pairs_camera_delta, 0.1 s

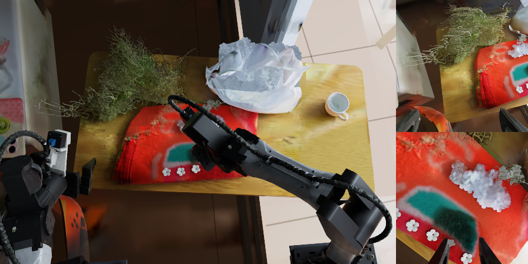R 24 33 1080, -20 -4 98, 76 -64 12, 37. L -283 59 966, 19 -49 85, 97 23 -8, 93. Camera 1124, 0 -31 -95

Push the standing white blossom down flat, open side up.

R: position x=-2 y=+17 z=+16 rotation rx=-7.7 ry=+4.0 rz=-7.9 grip=-1 | L: grip=-1
